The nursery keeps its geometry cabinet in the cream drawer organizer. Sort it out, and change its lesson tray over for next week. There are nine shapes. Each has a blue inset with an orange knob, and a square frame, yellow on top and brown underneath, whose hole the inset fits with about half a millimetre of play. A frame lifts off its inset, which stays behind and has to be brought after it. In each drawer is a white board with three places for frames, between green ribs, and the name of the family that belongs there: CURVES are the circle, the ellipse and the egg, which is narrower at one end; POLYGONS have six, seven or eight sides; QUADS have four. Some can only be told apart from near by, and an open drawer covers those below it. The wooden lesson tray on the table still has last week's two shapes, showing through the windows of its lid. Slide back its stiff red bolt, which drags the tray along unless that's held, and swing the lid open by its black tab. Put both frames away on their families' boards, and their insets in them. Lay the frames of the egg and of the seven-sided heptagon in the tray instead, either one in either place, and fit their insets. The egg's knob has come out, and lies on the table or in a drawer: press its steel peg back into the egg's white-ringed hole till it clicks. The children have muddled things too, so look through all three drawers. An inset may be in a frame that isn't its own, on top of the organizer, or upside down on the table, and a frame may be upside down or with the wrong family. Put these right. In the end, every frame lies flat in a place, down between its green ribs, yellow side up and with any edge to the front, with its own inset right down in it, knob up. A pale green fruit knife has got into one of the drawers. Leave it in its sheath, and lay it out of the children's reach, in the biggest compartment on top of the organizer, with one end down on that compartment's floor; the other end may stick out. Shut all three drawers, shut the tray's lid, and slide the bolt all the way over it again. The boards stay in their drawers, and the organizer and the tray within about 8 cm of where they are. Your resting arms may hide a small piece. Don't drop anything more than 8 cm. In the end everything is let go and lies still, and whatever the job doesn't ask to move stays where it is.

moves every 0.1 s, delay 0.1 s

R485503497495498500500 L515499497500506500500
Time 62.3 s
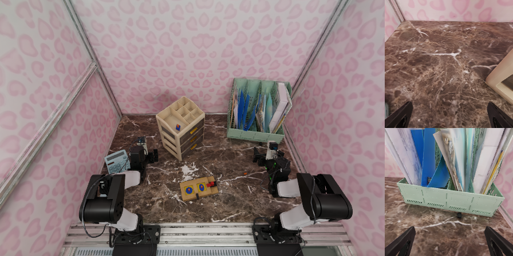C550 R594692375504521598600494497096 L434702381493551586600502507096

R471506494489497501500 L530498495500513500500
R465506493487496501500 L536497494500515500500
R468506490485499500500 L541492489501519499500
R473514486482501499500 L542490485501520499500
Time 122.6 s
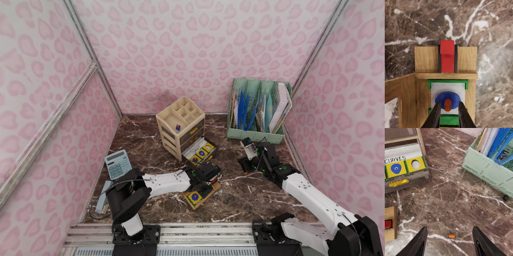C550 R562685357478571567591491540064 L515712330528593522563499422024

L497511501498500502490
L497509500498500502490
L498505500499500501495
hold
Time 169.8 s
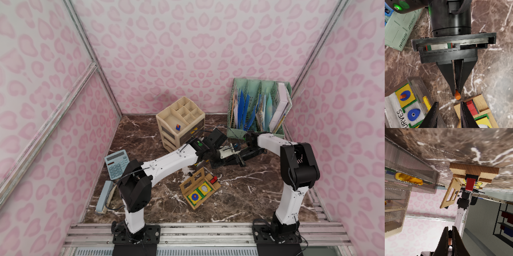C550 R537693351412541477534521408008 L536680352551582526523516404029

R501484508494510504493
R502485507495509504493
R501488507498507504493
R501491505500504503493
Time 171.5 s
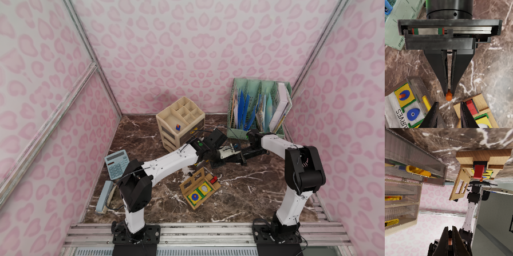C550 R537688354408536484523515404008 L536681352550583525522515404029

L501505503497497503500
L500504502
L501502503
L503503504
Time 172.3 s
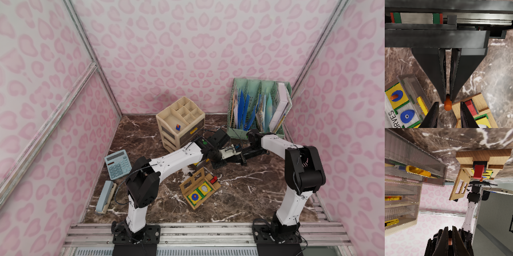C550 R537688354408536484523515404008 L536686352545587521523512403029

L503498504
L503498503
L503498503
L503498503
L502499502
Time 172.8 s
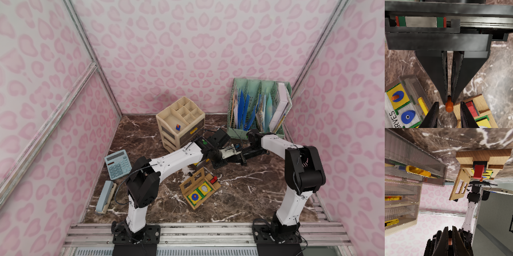C550 R537688354408536484523515404008 L537686353546586522524512404029

hold
hold
hold
hold
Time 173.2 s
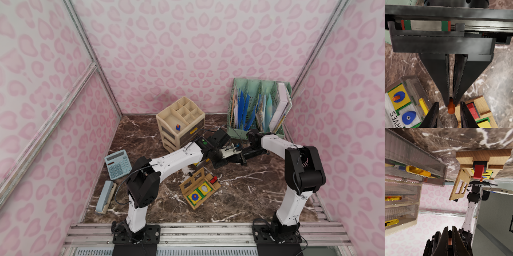C550 R537688354408536484523515404008 L537686354546586523525513404029

hold
L501500499503502502500
L501499498505503504500
L501499498505503504500
L500499500504503503500
L498499502502502502500
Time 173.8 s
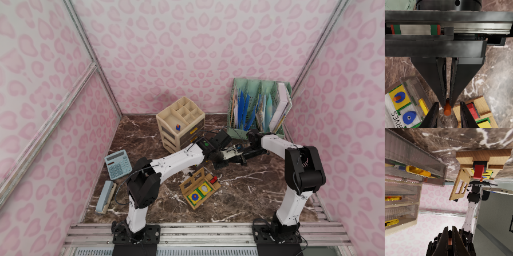C550 R537688354408536484523515404008 L538686353544586525523516404029

L498499502
L498499502501501501471
L498498502501501501471
L499498500501502501482
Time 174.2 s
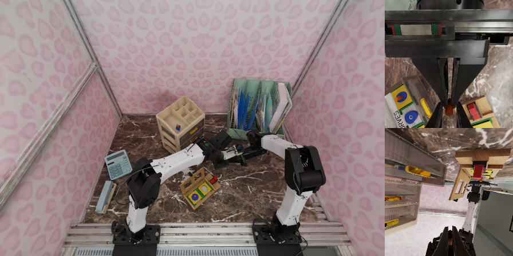C550 R537688354408536484523515404007 L538686353544586526523517404019

L499499500501502501482
L499499500501502501482
hold
hold
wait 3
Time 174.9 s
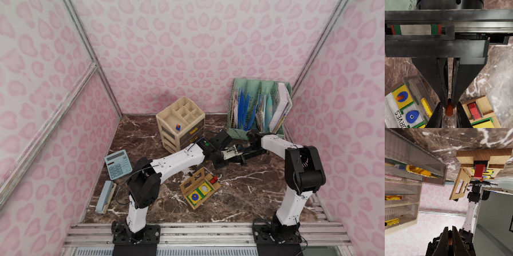C550 R537688354408536484522515404007 L537686353543586526523518404019

hold
L500499499500501500514
L500500499499500500506
hold
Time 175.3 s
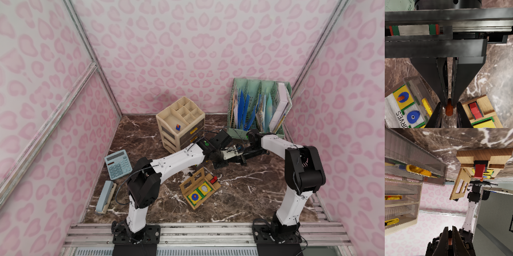C550 R537688354408536484522516404008 L537686353543586526520519404023

L501499500498497498500
L501500500498497498500
L501500500498497498500
L501500500499497498500
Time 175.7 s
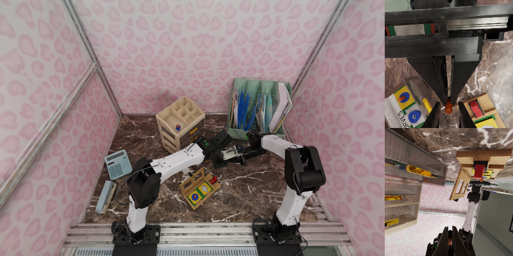C550 R537688354408536484522516404008 L537686353543587526519519404025

L501498499499498498500
L500497499
L500497500
L500497500
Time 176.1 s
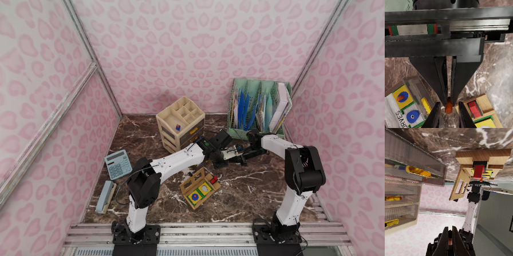C550 R537688354408536484523515404008 L537686353543587526521518404025

L500497500
L500497500
L500497500500499499475
L500497500500499499475
L500498500501500500492
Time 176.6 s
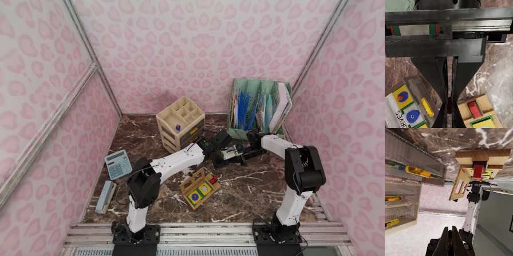C550 R537688353408536484523515404008 L537686353543586526521518404008

L500498500500500500493
L500498500500500500493
L499498500500500500493
L500498500
L500498500
L500498500
L500498500
L500498500
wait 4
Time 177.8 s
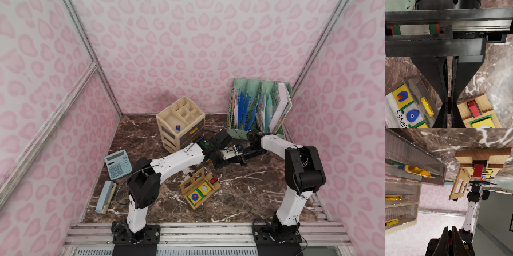C550 R537688353408536484523515404008 L537685353543587525521518404008

hold
R500501501501500499515
R501501501501500499515
R501501501501500499512
L499502499
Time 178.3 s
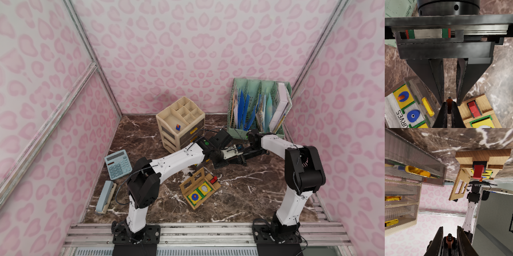C550 R537689353408536484523515404021 L537684353544586526521518404008

L499503499
L499503499
L499503500
L499503499
R508496501 L499503500
R517494503 L499503500
R524492503 L499503500
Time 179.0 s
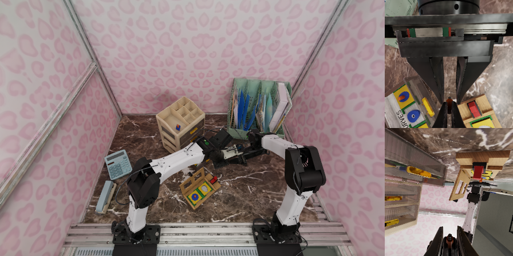C550 R538688354408537485522516404021 L537684353544586526521518404008

R526493501 L499502499
R516498494496497500500 L493493502500498500493
R507500491495497500500 L488484505499496500493
R501501489495497500500 L480487515497490502493
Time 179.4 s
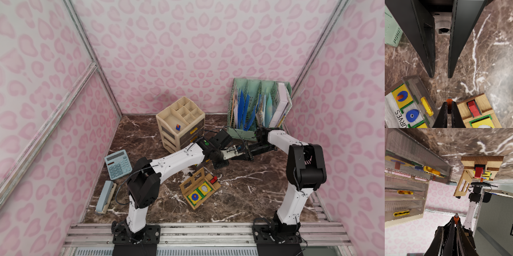C550 R546686358408537488520519404021 L537685353543587525521517404008

R499501491496498500500 L473491527495485504493
R499501494496498500500 L476494527495485503493
R499501495497498500500 L477505528492483505493
R499501496497499500500 L478519527488481507493
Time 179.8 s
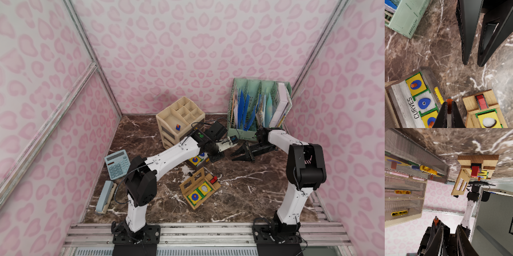C550 R546685356408537486522517404021 L531680360540587528532515407008

R499501497 L480524527485478508493
R499500498 L479523526484477508493
R499501498 L475518521484476509493
L472514517484476509493
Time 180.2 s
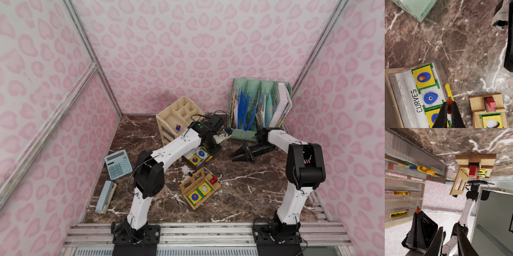C550 R546686356408536485522516404021 L527683370532591525549506413008

L463518514484477510493
L457522512484479511493
L464522506487484510493
L472525503490489509493
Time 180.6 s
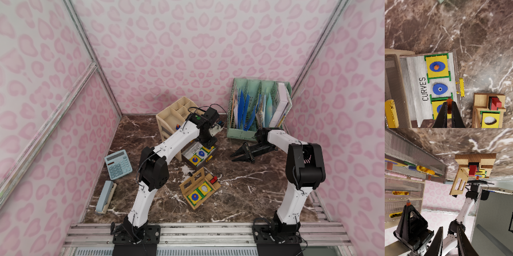C550 R546686355408536485522516404021 L518685376523595520566499425008

L480527501493492508493
L486524500494495506493
L489529499495496506493
L492529501496497505493
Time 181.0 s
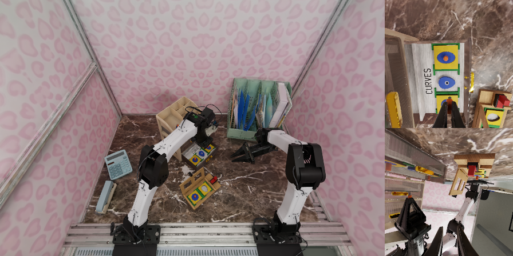C550 R546686355408536484522515404021 L513688377518597516571498429007

L494530501497497504493
L495522503498497503493
L496519504499498503493
L496517504500498503493
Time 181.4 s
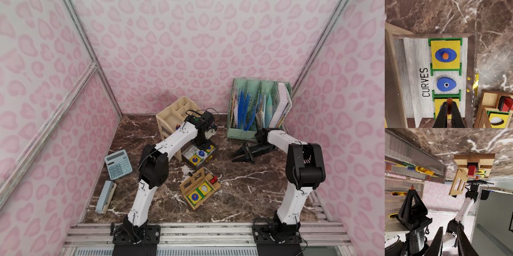C550 R546686355408536484522515404021 L513694376517598514571498430007

L495519503499498503493
L494520502498498504494
L495517502499498503493
L495517503499498503493
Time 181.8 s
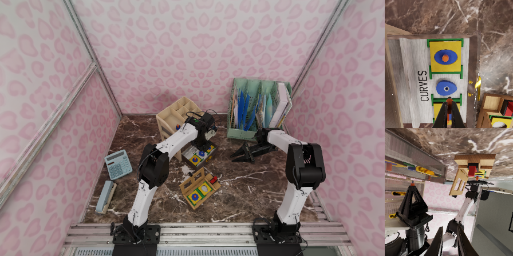C550 R546686355408536485522516404021 L513696376517598514571498430007

L494516501499498503493
L495511502499498503493
L495509502499498503493
L495507502499498503493
